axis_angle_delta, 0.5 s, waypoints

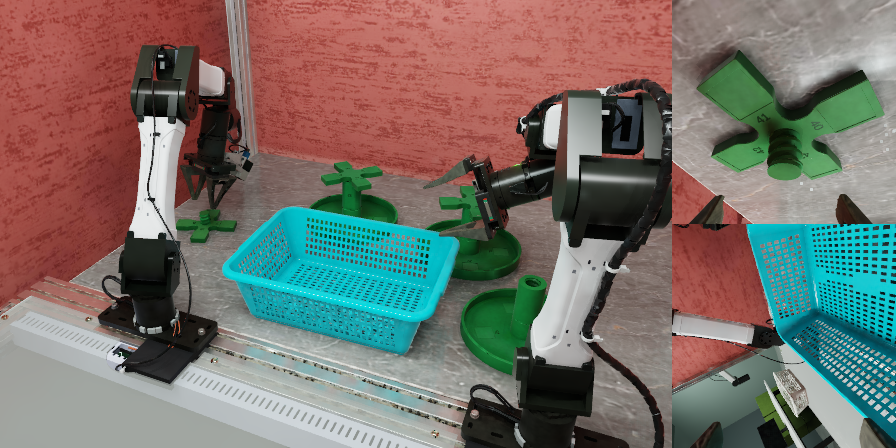R 209 -104 214, -11 90 -43, -20 -44 -87, 75. L 334 438 70, -28 10 -96, -29 -96 -2, 62. Camera -559 -265 618, 80 35 -49, 40 -92 -1

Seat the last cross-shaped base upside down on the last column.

right position: 0.6 0.5 1.0; rotation: 0.48 -0.88 0.02 1.9; gripper: 7.6
left position: 0.8 -0.2 0.6; rotation: -0.07 -0.77 -0.63 2.9; gripper: 6.2
